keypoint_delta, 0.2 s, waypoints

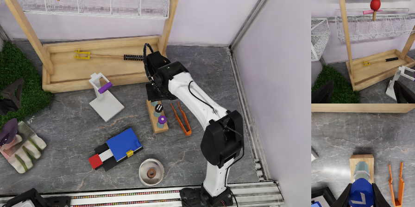R 91 753 393, -4 98 20, 98 -1 22, 30. L -359 519 299, 19 17 97, 98 1 -19, 90. Camera 865, 10 90 43, 99 -11 0

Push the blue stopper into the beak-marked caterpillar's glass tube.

R500506500505500503492501500 L500500500505500499496500501
